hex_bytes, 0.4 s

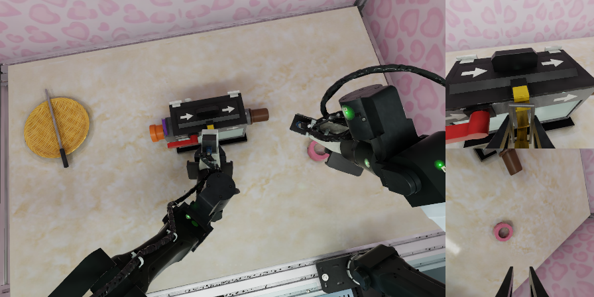R 227 543 183, -2 88 48, 32 -44 84, 17. L -26 665 209, 1 31 95, 100 0 -1, 23. Camera 767, 0 96 28, 100 0 0

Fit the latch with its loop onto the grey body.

800800800800800800D487F97FE80A8078017FDE19
